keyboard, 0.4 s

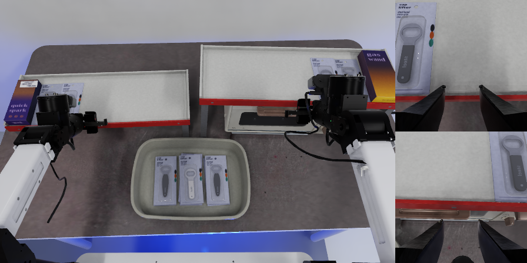R 296 607 404, 1 75 67, 100 -1 -1, 36. L -329 700 427, -2 74 67, 100 0 3, 36. Camera 873, 0 88 48, 100 0 0

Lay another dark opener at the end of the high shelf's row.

R> a34 f25 s21 q1 x1 L> d34 f5 s22
